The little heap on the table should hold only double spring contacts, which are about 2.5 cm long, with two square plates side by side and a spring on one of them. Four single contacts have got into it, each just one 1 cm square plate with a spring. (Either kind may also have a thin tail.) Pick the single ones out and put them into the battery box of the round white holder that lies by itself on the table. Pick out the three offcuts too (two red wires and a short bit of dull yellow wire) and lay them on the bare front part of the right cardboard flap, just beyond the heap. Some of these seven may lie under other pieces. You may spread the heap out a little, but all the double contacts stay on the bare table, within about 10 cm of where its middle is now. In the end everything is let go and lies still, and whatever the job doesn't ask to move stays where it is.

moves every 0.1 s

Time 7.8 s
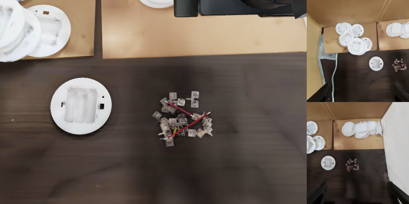C568 R519598323499588547600500502093 L448595323498587550600503499093

R500506499499498500460
R500512499497496500460
R499530496494489499460
R499542494491483499464
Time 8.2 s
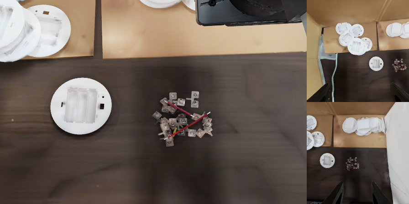C568 R518602323498590544600500506044 L448595323498587550600503499093

R500561492488476498474
R498570492486470498491
R496578492486465496500
R495581493486462496500
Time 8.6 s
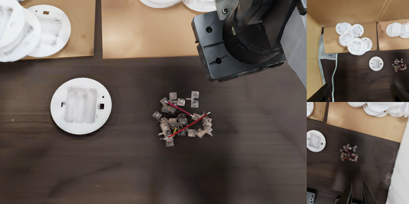C568 R520629317493597523595499533018 L448595323498587550600503499093

R495583496486461494500
R497584497486461493500
R498572498490465493500
R498562499493469493500
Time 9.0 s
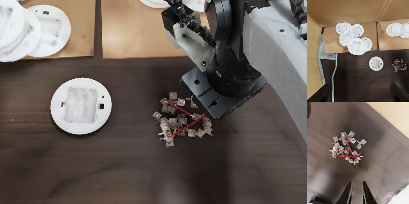C568 R520654315495600504580502559018 L448595323498587550600503499093

R499542500496476494500
R499529501498482495500
R501515500499489496500
R502507497499493497500
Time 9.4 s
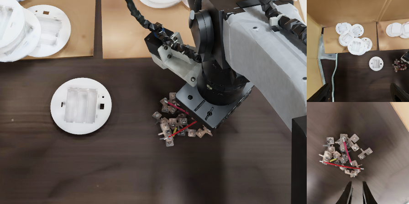C568 R519664317498600503567499574018 L448595323498587550600503499093

R502504494498496498500
R502504492496497498500
R502504491496498498500
R502504490496498498500
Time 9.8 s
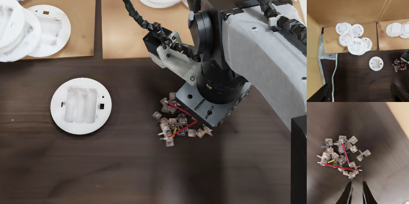C568 R519665317499600504566498575018 L448595323498587550600503499093

R502503491496498499500
R502503492496499499500
R502501494497500499500
R501501496
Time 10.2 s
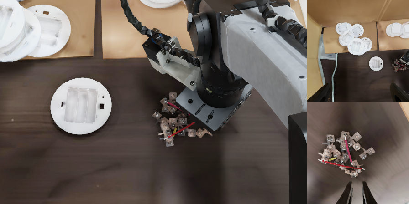C568 R520666316500600501565499576018 L448595323498587550600503499093

R501500497
hold
hold
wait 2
R492502504500496500500
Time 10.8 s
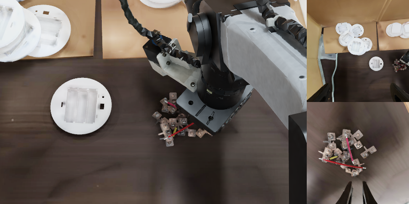C568 R520666315500600500565500576018 L448595323498587550600503499093

R485504507500492500500
R485503508500492500500
R485501513502492501500
R486497517504492502500
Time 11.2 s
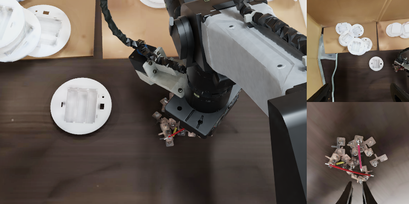C568 R516668314502600496559502581018 L448595323498587550600503499093

R486498518504492502500
R486498517504493502500
R489498516504495502500
R492500514504497502500
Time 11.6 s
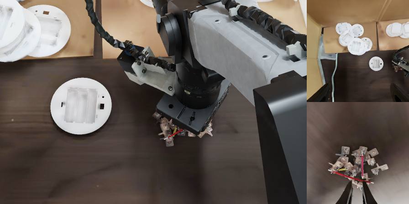C568 R514669315502600496554502584018 L448595323498587550600503499093

R494502513504498502500
R495504512504498502500
R495504511504498502500
R495503510504499502500
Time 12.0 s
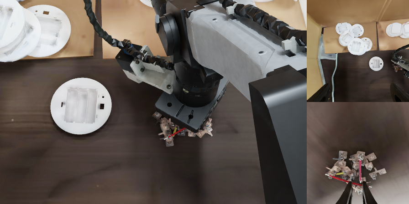C568 R513670317501600498553501585018 L448595323498587550600503499093

R496502508503499502500
R497501506
R497501505
R497501504
